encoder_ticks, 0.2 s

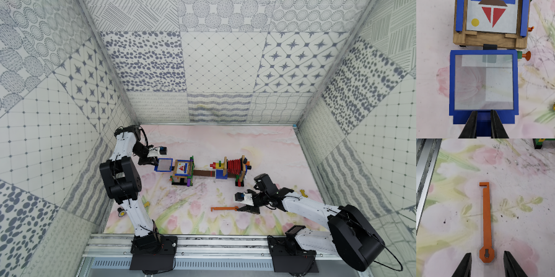R joints 30 74 27 -16 -38 -51, 163 -84 56, -1 71 -70, 100 2 0, 35. L joints 16 113 98 -80 21 105, 359 345 124, -2 -40 -92, -100 -3 3, 16. Camera -95 65 906, 62 1 -78, 1 -100 0
2390,2891,2350,1870,1618,1465,35,2235,3339,3161,1135,2292,3242,16

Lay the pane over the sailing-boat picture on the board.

2390,2891,2350,1870,1618,1465,34,2232,3326,3125,1146,2318,3288,0
